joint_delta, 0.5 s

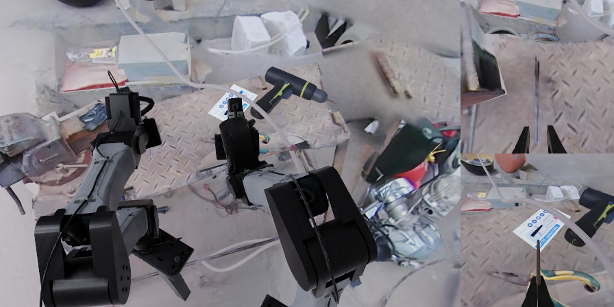R joints 52 104 49 27 14 7, 327 156 88, 72 52 -46, 59 -80 1, 3. L joints 35 50 23 -22 -3 -11, 204 355 78, 51 42 -75, 71 -70 9, 20. Camera -104 -88 771, 45 27 -85, 51 -86 0

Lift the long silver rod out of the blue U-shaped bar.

R556585597473467488497 L588362492397466473501
